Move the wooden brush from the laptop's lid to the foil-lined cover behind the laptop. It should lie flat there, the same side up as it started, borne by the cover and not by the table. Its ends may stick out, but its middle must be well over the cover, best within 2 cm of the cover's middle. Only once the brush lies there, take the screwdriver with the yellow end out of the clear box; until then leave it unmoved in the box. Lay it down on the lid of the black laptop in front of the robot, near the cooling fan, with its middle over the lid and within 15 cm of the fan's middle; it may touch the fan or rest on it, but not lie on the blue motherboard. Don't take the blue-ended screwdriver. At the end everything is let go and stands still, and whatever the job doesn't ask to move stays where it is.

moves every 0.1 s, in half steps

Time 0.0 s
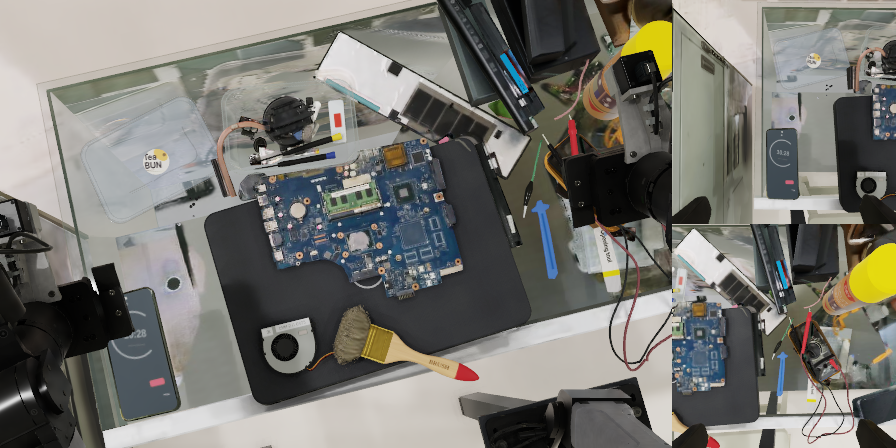C580 R568709305491590543597499524092 L434710273489587548597499524092

R478520478503488501494
R459542454503474501494
R430564424506458503488
R415560413515446506491
R404564409518440508487
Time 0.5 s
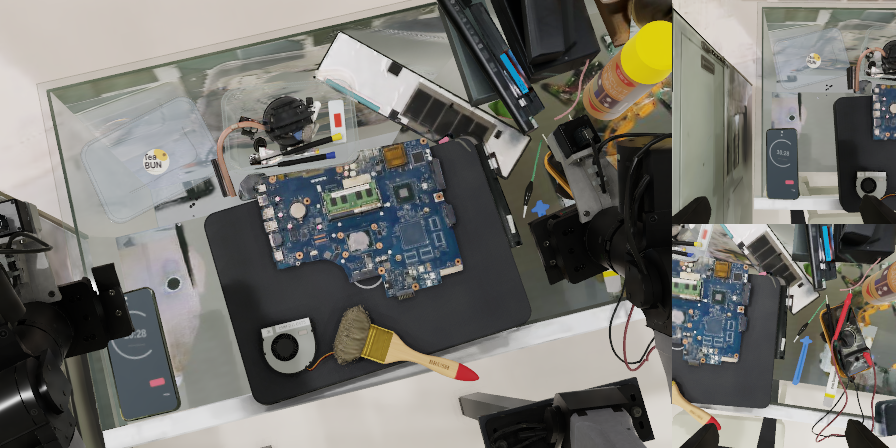C580 R558723292483591538590499543077 L434710273489587548597499524092

R401566413518440508491
R401572418517444509488
R404574418517450509492
R409576423515454510488
R414578429516458512492
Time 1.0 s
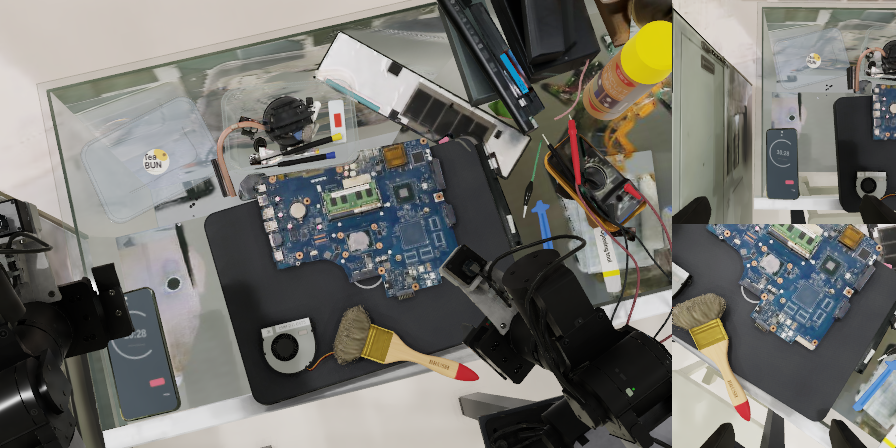C580 R538742269464589529561499579058 L434710273489587548597499524092

R420582439516460512486
R423586444517458514490
R434568464515464515489
R443548479515470515494
R457512501513486516500
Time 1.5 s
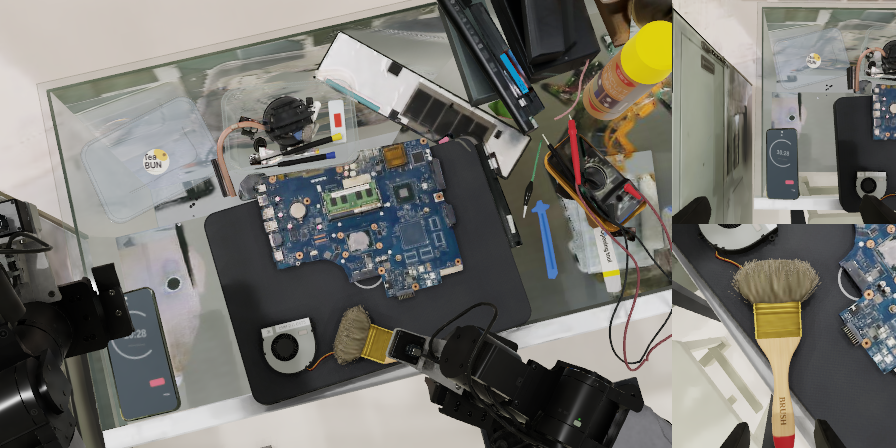C580 R527761256455587519534497594041 L434710273489587548597499524092

R469494510512492514500
R480486513510498513500
R488490511507500508500
R494494506506500506500
R496494505505500504500
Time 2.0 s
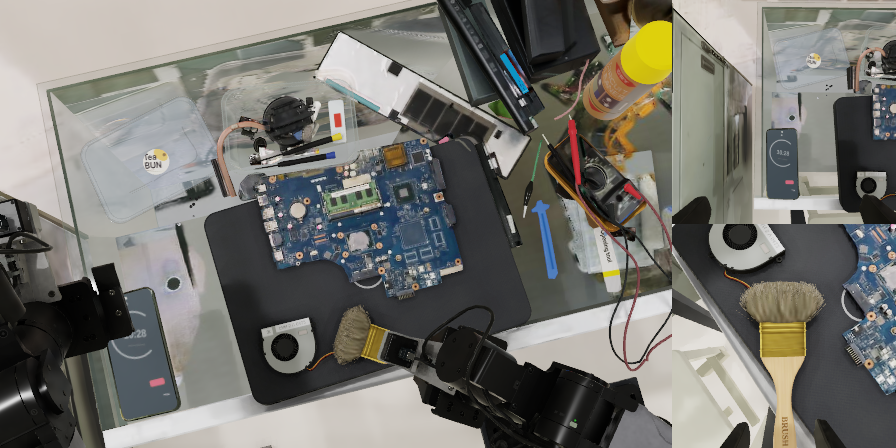C580 R525760257451585521532496595041 L434710273489587548597499524092

R497496504
R498496505
R500496504
hold
hold
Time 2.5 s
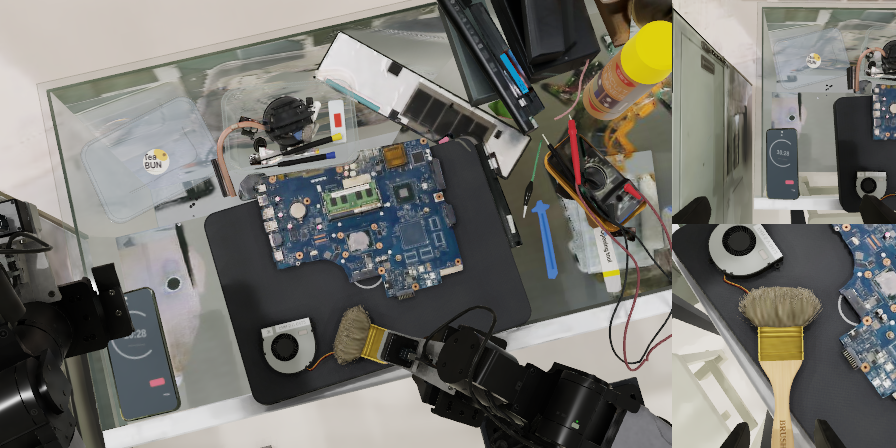C580 R524760257450584522532495594041 L434710273489587548597499524092

hold
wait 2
R499528503489500476500
R498556505477500455500
R498572505473500444500
R497564504474500450500
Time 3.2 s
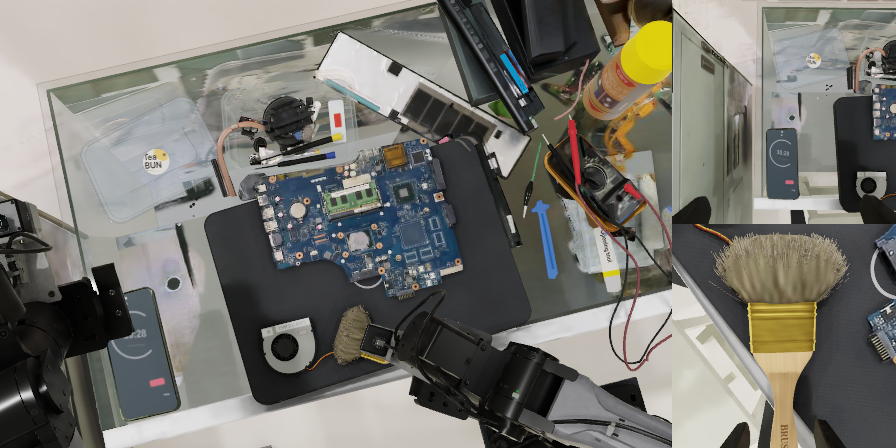C580 R525771257473596511531498595041 L434710273489587548597499524092

R494536506485500469500
R490514506491498484500
R490506506494498490500
R493506504494500490500
R495502503496500493500
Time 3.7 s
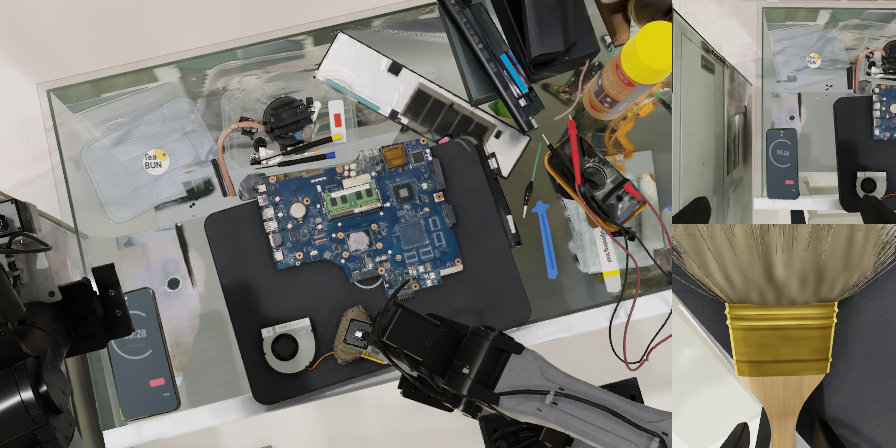C580 R525776257485599505530500595041 L434710273489587548597499524092

R495496503
R495496503
R495496503
R495496503
R495496503
R497496502
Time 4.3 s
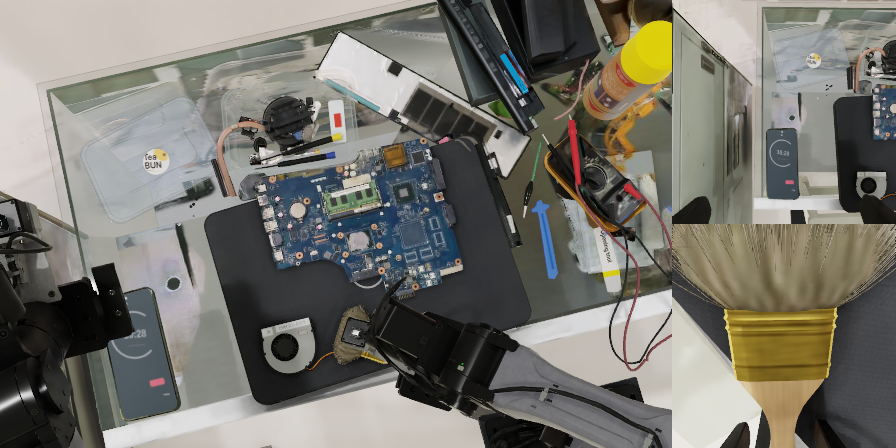C580 R524776257486599504530500595041 L434710273489587548597499524092

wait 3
R503500498
R503500498
R503502498
R503502498
R503502498
R503502498
R503502498
R503504498
R503506498
R503506498499500498460
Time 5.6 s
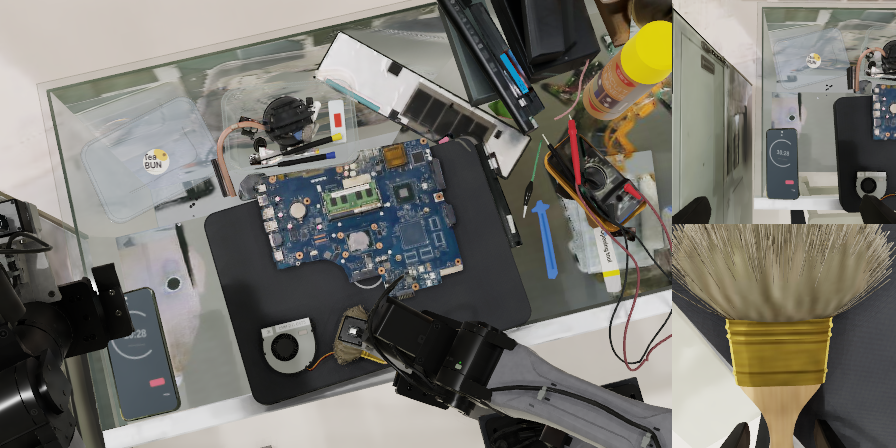C580 R524775258485599504530500595029 L434710273489587548597499524092

R503504498499500498460
R502504499499500498483
R503504501499500498483
R503504501499500498483
R503504501
R503504501
R503504501
R502504499
R502504499
R503504501
R503504501
R502504499
R503504501
R503504501
R502504499
R502504499
R503504501
R501476502510502517490
R499448503519502533490
R502416536530508545490
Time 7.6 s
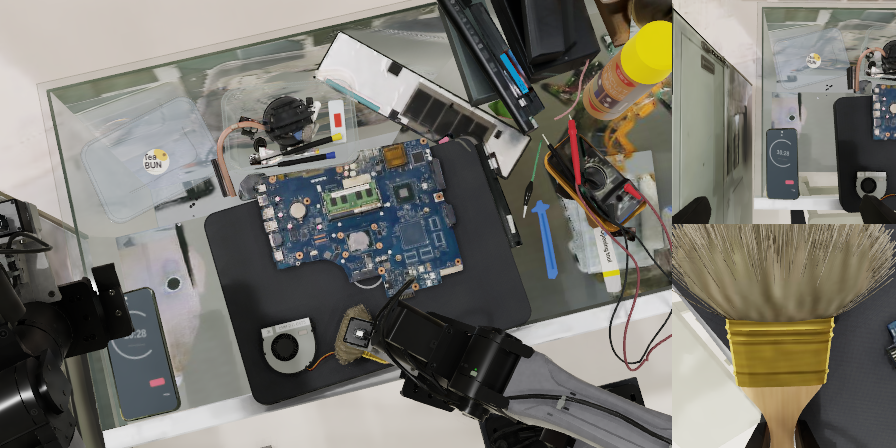C580 R524771259476597509531498595018 L434710273489587548597499524092

R502396572538512548490
R514430611523512512490
R516460631508506482490
R507478647494498469490
R507492647484492468490
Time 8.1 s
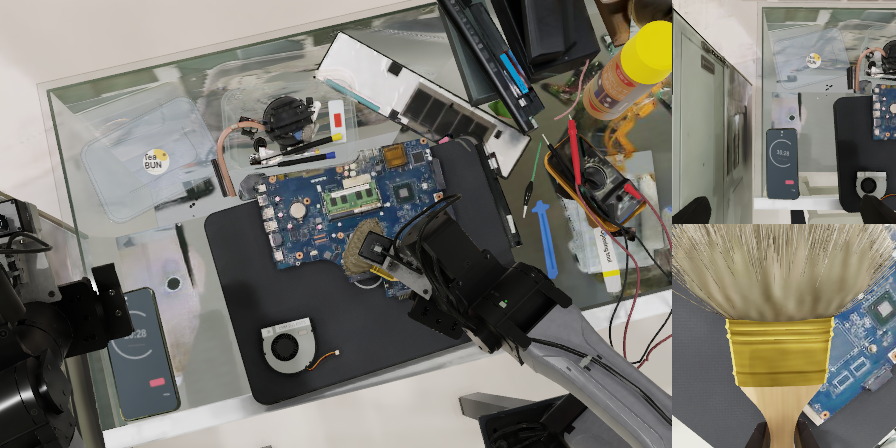C580 R526761285478596520543491590018 L434710273489587548597499524092

R513492642485490477490
R513486639486490483490
R515490634486492487490
R515494629485494490490
R515496629490496494490
